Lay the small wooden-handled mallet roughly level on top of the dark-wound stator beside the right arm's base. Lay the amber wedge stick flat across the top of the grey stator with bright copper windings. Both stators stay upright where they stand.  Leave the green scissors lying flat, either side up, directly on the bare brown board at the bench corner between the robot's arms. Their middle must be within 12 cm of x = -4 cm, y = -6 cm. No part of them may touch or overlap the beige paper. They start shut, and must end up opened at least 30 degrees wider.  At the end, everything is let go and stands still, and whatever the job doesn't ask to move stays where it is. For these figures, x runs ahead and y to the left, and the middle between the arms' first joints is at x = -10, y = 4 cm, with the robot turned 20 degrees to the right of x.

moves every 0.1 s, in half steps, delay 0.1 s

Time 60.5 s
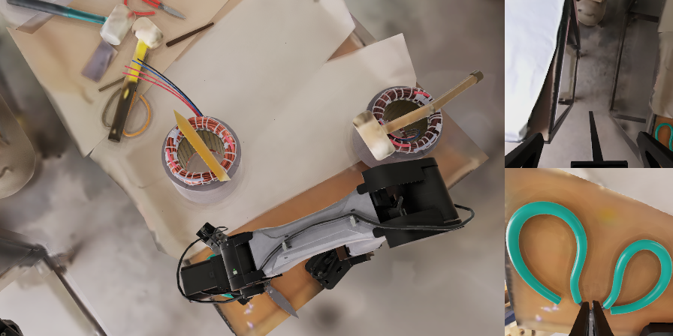C574 R501730263504600500565497576005 L413664235470590531568498573092

R504488507500508503500
R504488507500508503500
R504488507500508503500
R504488507500508503500
R504490507500508503500
R505496506
R505500503
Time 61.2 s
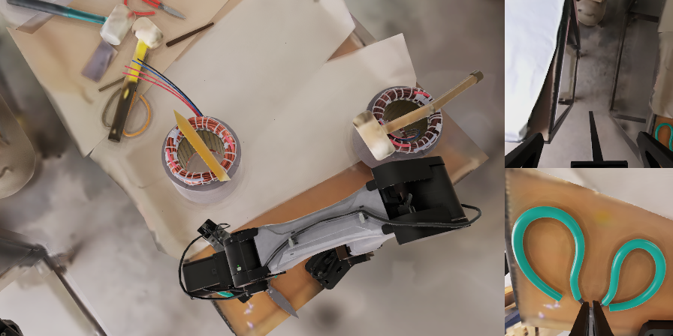C574 R501728264502600499567499574005 L413664235470590531568498573092

R504502502
R503502500
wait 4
R500506500
R500512500
R497512500
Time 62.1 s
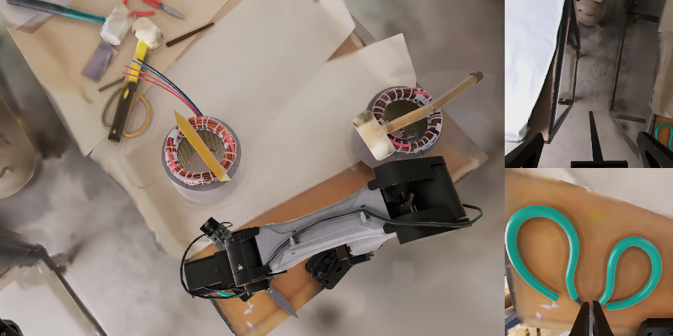C574 R502729265504600500568497573005 L413664235470590531568498573092

R492514500
R486516496
R485516498
R483518496
R482520495
